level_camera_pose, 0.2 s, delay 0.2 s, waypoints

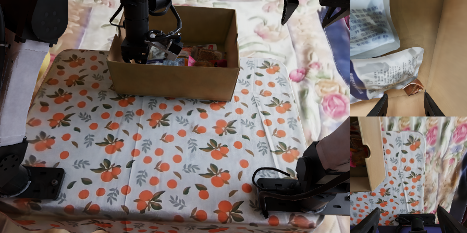R 263 319 466, -1 99 14, 100 2 -9, 77. L -97 513 522, -4 96 -26, -7 -27 -96, 46. Camera 557, 0 81 58, 100 0 0
R566580367499599514600502491077 L476628381496596474493473404046

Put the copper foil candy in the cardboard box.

R566580367499599514600502491078 L476606381503599486492487401054
